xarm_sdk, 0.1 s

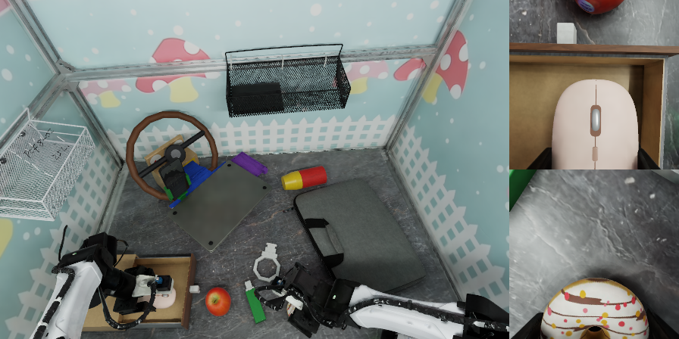R 130 -106 21, 15 25 -96, 84 -55 -1, 71. L 167 294 88, -1 -38 -92, -100 2 0, 57. Camera -50 1 861, 64 0 -77, -4 -100 -3
right.set_servo_cartesian([129.9, -106.1, 21.1, -179.2, -17.0, 56.7])
right.set_gripper_position(656)
left.set_servo_cartesian([166.8, 294.2, 88.2, -179.9, -22.4, -91.2])
left.set_gripper_position(529)

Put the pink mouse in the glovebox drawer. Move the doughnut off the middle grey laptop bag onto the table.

right.set_servo_cartesian([133.0, -102.7, 20.2, -179.7, -18.0, 56.5])
right.set_gripper_position(591)
left.set_servo_cartesian([163.2, 288.3, 89.8, -179.5, -23.9, -91.8])
left.set_gripper_position(470)
